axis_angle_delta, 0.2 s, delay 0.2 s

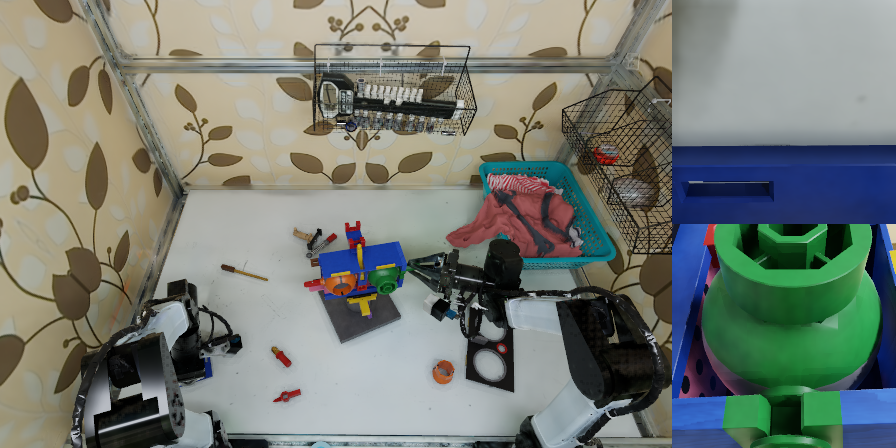R 353 -102 161, 32 94 -10, 16 5 99, 16. L 177 405 15, -10 25 -96, -94 -34 2, 62. Camera -120 54 893, 63 2 -78, 1 -100 -2

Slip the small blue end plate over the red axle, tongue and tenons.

right position: 0.0 0.0 0.0; gripper: 1.3
left position: 0.0 -0.3 2.4; rotation: -0.77 0.16 -0.62 0.9; gripper: 2.1
